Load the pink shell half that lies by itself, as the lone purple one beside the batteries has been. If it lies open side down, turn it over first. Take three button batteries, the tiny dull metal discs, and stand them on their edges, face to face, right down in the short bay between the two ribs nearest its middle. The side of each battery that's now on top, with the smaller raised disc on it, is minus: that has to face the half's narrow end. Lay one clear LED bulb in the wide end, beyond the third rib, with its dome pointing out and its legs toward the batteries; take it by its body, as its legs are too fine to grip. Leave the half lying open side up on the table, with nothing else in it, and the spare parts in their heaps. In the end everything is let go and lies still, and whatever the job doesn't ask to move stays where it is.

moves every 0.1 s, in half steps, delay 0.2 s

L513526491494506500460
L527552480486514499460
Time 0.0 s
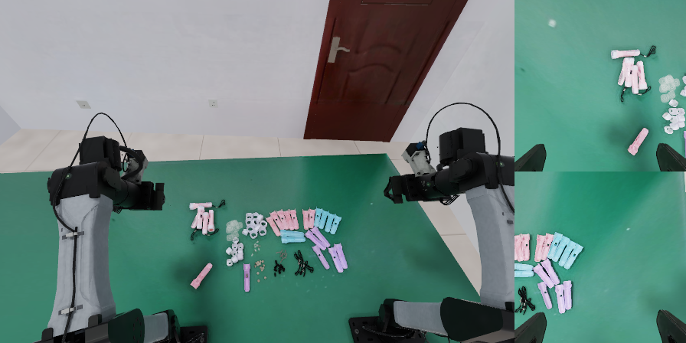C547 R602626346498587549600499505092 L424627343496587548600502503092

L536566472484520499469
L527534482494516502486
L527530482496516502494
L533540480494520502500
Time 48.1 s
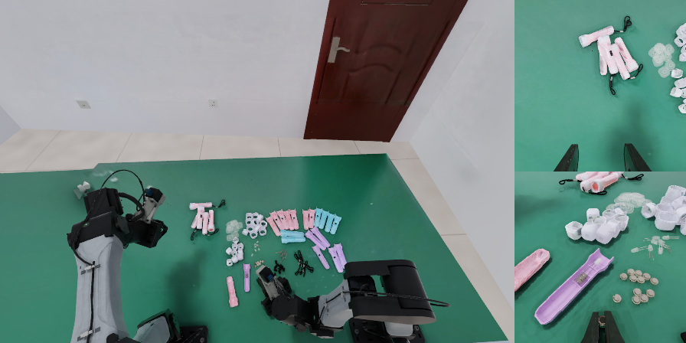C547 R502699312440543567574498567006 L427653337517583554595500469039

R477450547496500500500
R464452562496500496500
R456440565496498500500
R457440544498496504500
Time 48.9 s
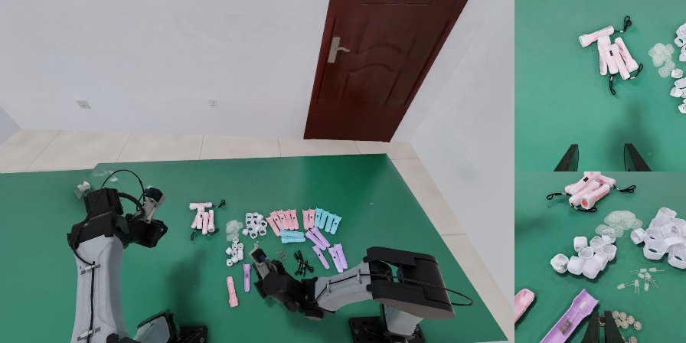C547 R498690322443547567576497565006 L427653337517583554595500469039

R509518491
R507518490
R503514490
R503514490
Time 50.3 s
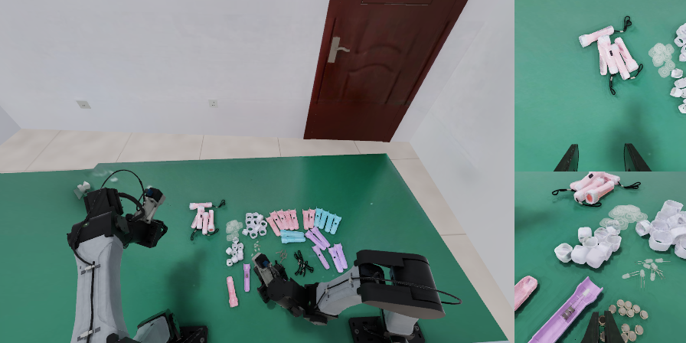C547 R499694320441545566574498567006 L427653337517583554595500469039

hold
hold
R504506498502500500500
R506510498
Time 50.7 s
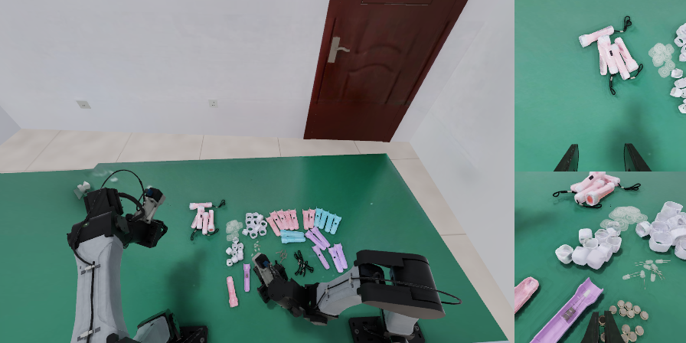C547 R499694320440545567574499567006 L427653337517583554595500469039

R510518497
R510518497
R508516494
R506514496502500500500
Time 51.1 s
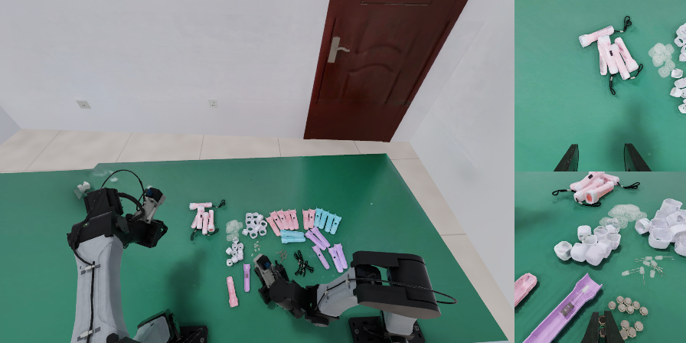C547 R500695319440544567574499567006 L427653337517583554595500469039

R504510498
R504506500
hold
hold
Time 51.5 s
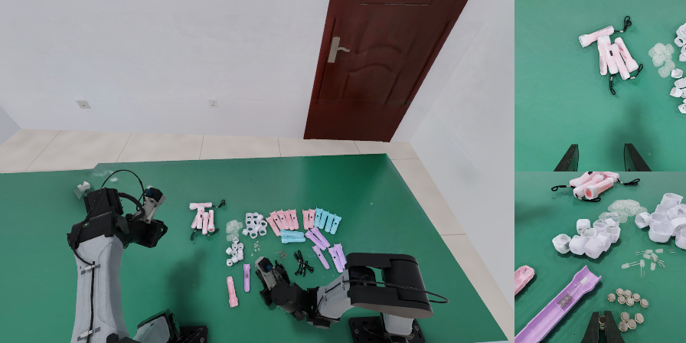C547 R501697318440543567574499567006 L427653337517583554595500469039

hold
R500500500500498500509
R500500500500498500509
R500500500500498498506
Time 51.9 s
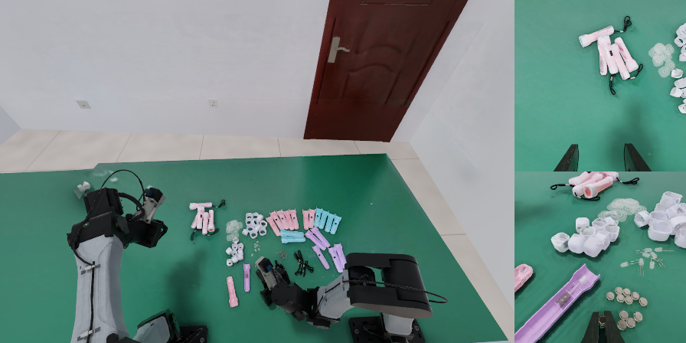C547 R501697318440543567574499567008 L427653337517583554595500469039

hold
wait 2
R498506500
R498510500
R498510500
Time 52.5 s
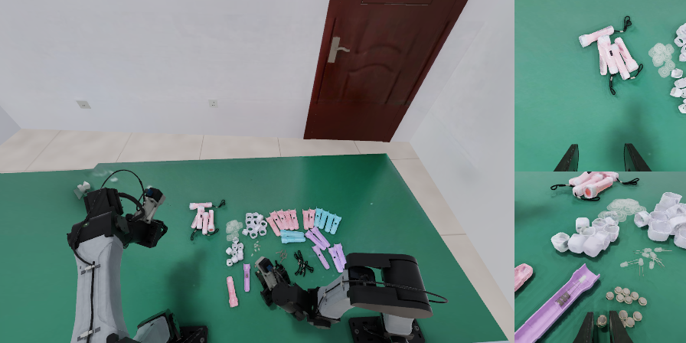C547 R501697318440543567574498567015 L427653337517583554595500469039

R498508500
hold
hold
hold
